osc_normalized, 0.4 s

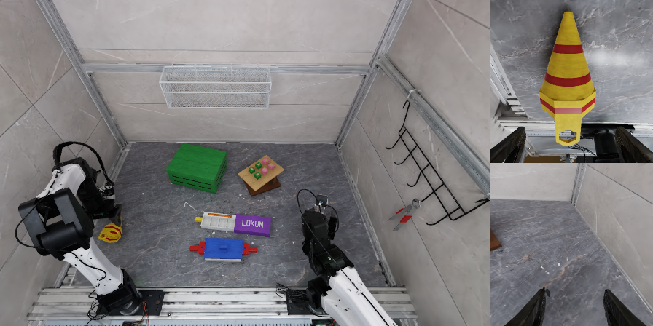R 247 -337 155, 82 -42 -37, -37 -90 22, 55. L 231 441 98, -32 -7 -95, 11 -99 4, 87. Camera -138 -54 877, 65 -1 -76, -1 -100 1

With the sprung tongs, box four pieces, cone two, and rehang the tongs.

[-0.051, -0.303, 0.054, -0.001, -0.102, -0.362, -0.19, -0.003, 0.003, 0.001, -0.001, 0.007, 0.003, -0.91]
